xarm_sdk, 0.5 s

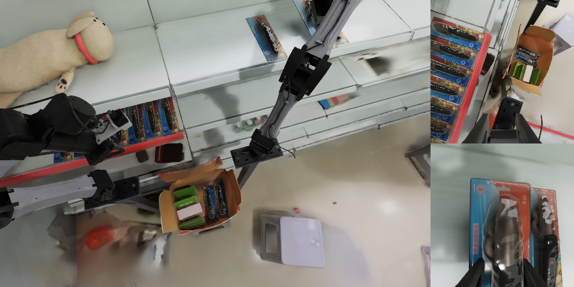R 308 -556 359, 59 -10 -80, 5 -99 16, 41. L 55 162 271, 15 -40 -90, -94 -34 0, 30. Camera -233 -52 816, 37 -10 -92, -27 -96 0
right.set_servo_cartesian([308.1, -555.6, 359.4, 168.6, -35.3, 9.4])
right.set_gripper_position(378)
left.set_servo_cartesian([55.3, 161.7, 270.7, -180.0, -25.3, -70.0])
left.set_gripper_position(280)

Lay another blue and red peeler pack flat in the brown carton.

right.set_servo_cartesian([307.6, -554.9, 362.8, 167.3, -35.3, 10.2])
right.set_gripper_position(0)
left.set_servo_cartesian([55.1, 161.9, 270.8, -180.0, -25.3, -70.0])
left.set_gripper_position(277)
